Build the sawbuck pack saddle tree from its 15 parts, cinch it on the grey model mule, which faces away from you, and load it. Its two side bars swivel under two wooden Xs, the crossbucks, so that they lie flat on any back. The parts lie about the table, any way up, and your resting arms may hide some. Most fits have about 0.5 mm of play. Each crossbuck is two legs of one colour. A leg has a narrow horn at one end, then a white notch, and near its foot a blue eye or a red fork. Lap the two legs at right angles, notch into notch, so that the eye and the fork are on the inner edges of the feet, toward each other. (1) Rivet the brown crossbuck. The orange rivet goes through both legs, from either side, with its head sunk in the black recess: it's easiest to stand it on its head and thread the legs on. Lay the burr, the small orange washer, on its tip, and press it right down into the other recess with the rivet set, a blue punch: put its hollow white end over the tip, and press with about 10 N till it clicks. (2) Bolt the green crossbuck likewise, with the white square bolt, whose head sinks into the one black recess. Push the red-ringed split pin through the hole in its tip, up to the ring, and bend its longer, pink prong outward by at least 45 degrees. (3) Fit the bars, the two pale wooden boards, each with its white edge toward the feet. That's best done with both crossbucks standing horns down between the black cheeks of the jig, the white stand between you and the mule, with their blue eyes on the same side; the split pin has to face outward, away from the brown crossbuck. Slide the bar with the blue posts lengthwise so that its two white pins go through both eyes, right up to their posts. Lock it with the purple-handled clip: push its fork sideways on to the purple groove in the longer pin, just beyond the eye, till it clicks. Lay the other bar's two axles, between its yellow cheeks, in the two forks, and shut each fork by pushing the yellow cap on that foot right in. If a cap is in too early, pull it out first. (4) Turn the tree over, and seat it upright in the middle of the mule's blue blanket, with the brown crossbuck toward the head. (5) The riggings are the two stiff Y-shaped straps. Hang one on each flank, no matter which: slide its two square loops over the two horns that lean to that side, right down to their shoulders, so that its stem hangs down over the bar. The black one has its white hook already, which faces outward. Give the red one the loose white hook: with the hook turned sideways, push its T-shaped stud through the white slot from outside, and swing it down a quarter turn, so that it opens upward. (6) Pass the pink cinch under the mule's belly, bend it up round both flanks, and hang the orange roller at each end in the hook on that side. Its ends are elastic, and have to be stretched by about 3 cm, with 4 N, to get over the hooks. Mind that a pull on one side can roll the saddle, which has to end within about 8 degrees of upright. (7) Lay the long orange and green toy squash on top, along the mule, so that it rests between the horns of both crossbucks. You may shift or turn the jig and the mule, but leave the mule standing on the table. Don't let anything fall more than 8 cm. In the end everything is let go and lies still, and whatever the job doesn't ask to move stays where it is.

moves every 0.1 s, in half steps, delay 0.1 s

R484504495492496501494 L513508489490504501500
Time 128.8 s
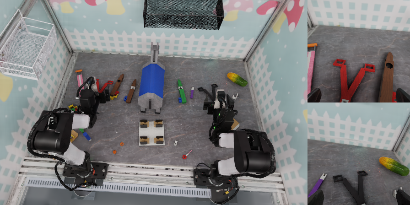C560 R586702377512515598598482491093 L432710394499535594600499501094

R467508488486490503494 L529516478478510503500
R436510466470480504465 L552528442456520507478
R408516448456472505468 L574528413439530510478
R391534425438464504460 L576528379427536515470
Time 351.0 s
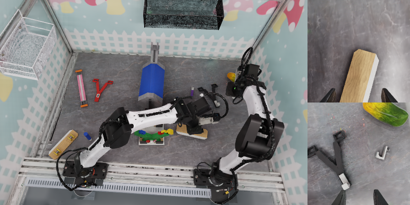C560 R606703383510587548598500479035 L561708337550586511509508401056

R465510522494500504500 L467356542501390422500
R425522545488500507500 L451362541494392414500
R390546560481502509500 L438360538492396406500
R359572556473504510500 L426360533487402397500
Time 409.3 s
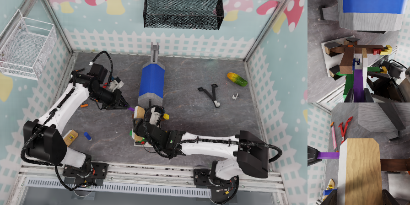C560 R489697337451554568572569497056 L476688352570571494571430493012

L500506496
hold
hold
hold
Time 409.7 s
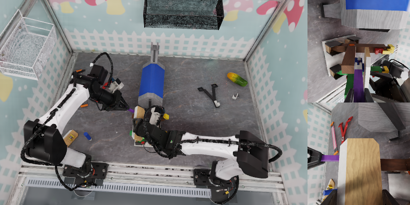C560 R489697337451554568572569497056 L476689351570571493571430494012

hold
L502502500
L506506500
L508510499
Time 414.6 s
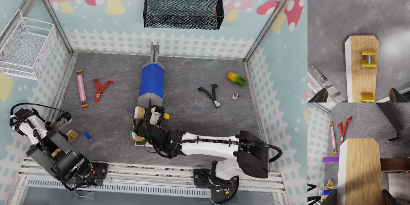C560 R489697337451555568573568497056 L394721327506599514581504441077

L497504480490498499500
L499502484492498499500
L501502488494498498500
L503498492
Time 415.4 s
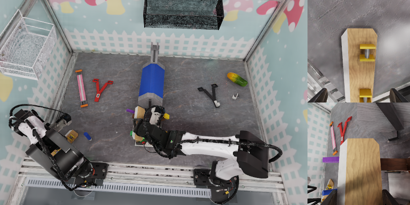C560 R489697337451555568573568497056 L394721325506599510581501441077

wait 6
L498514502
L498530502
L498544502
L502552500500498498500
L500546502
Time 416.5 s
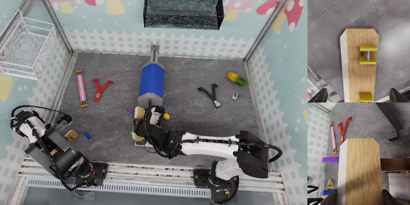C560 R489697337451555568573568497056 L394725325506599509581501442077

L496538504
L496532504
L498530502
L500528502
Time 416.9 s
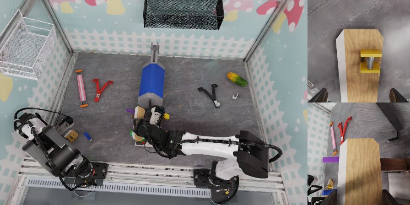C560 R489697337451555568573568497056 L394729325506599509581501442077

L502530500
L504528500
L504522500
L504516500
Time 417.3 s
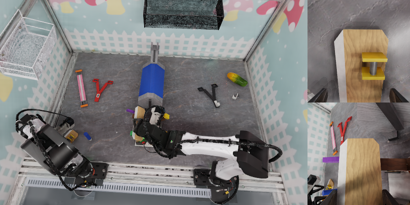C560 R489697337451555568573568497056 L394732325505599510581501442077

L504512500
L506512500
L508512497
L508512497
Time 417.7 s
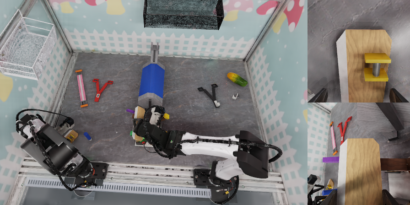C560 R489697337451555568573568497056 L393732325505599510581502442077

L506510498
L504506500
hold
hold
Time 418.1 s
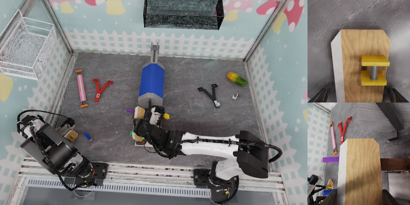C560 R489697337451555568573568497056 L394734325505599510582501442077

hold
hold
L502500502500500498460
L502500502500500498460
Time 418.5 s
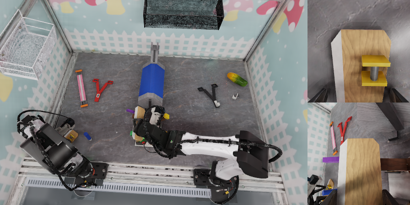C560 R489697337451555568573568497056 L394734325505599510582501442068

L502500500500502498460
L500500500500500500460
L500500502500502500460
L500500502500502500460
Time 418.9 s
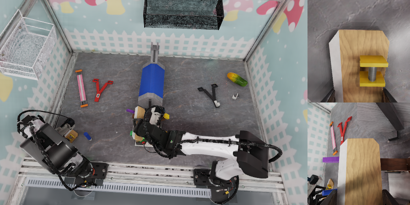C560 R489697337451555568573568497056 L394734325506599510582501442055

R500500500502500500516 L500484500
R500500500502500500516 L500470500
R506494494502500500515 L501438512504494502490
R511484487 L500410526509488507490
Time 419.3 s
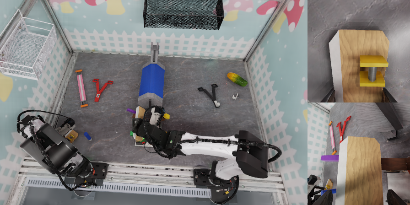C560 R489698337452556568574568497070 L394733325507599509582500443055

R518458475504498500500 L511398567523464512490
R526434464508494495500 L529404596535444512490
R520404475521478485520 L554412619550424499490
R510386495534462474520 L561410630563410490490
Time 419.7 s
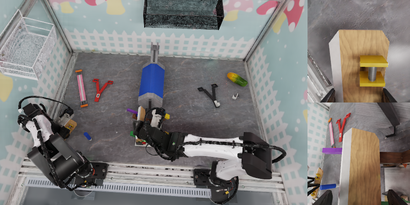C560 R491696333451556566575566500075 L398720335499598520588511453055

R493388518553444458511 L571398634572406473490
R482400527565428448500 L579390631579406459490
R480416533578422439500 L590384612578412439490
R474414532586416440500 L599376600577420427490
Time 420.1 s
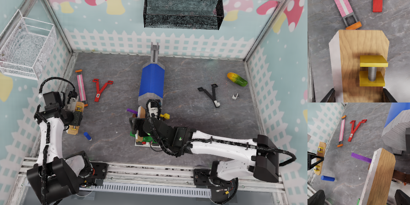C560 R490684336445552565583546533090 L413708352498588547599508489055

R470406528594414444500 L608372579570430411490
R466394530601414449500 L613366567566438401490
R468388530607418455500 L604364559557442390490
R470386528613422456500 L598362556552446380490
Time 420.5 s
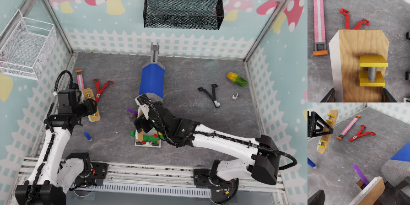C560 R489678342437549560568499573090 L433694361514570570594467514055

R474388526617426458500 L584360554544450373490
R478386526622430460500 L578356553541454369490
R482386525626436463500 L569350543535462367490
R486388523628440465500 L566348534533468367490
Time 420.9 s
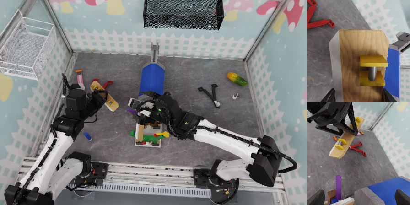C560 R488671348427538557533446577090 L449683365532549581557422525055

R485412519626446467500 L546360525531476388490
R483436517622452470500 L531372518528482408490
R469462518599464477500 L509394515526484438490
R457480521575472485500 L497412512526486462490
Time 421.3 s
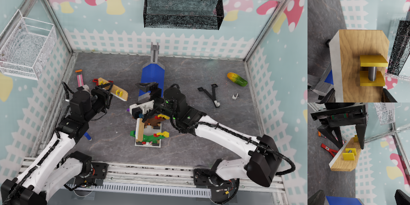C560 R487664354419523554502409541090 L458674368542529586512404526055

R453474517550482497500 L493428509524490476490
R461460517532488504500 L491436509523490484490
R477442510523494510500 L490440507523492488490
R486430503519496515500 L490440507523492490490
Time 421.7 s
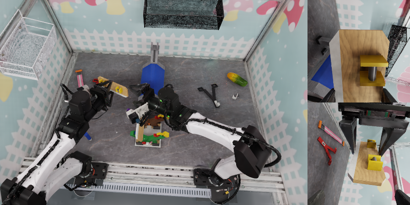C560 R481670357417522551488403522090 L459671369542524588501403526055

R492432499515496517500 L492444505524494492490
R494440498511496515500 L494452502520496495490
R496444498509496513500 L498464502514498495490
R494446496509496513500 L500480502508500497490
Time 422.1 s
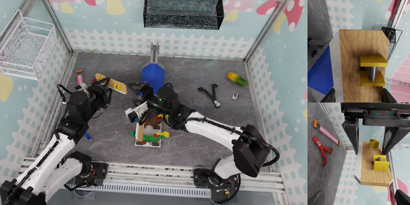C560 R480668357416519551489402519090 L458666369540516590498402519055

R496450496509498511500 L502490502
R498464498507498510500 L502496500
R502478498502500506500
R504486498
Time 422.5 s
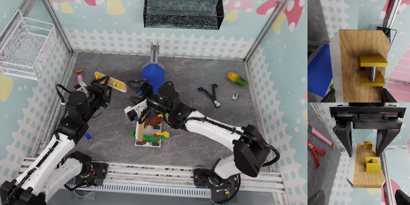C560 R479663358415514550493402516090 L458664369540513591497401516055

R502490496
R504490498
R504494500
hold
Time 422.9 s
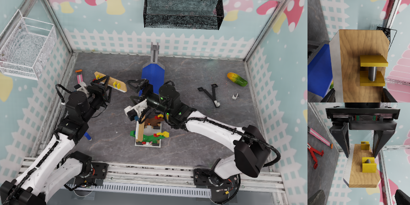C560 R479662357414513550494401515090 L458664369540513591497401516055

hold
R500504500
R500504500
R500504500
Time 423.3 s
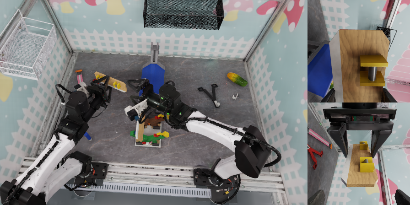C560 R480661357414512550495401515090 L457664369540513591497401516055

R500504502
R500504502
R500504502
R500504500
hold
R500504502
R500504502
hold
R500504500
R500504500
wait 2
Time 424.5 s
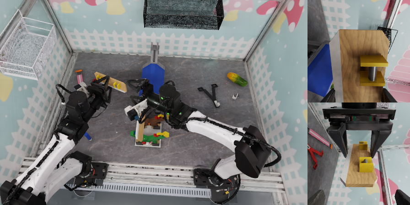C560 R480662357414513550495401516090 L457664369540514591497401516055

hold
R494504504
R486506507
R475508516500498498500
R467516520
R469522520
R473524516
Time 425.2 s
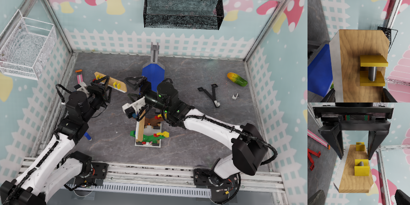C560 R477661360414512550495401515090 L457664369540514591497401516055

R477518512
R477514512
R475514510
R478514505
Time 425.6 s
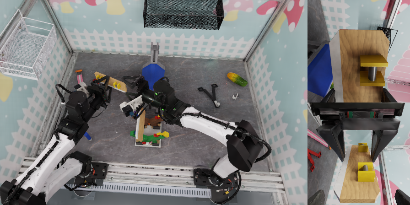C560 R474662362415513550494401516090 L457664369540514591497401516055

R478514505
R478514505
R480514505
R484516503
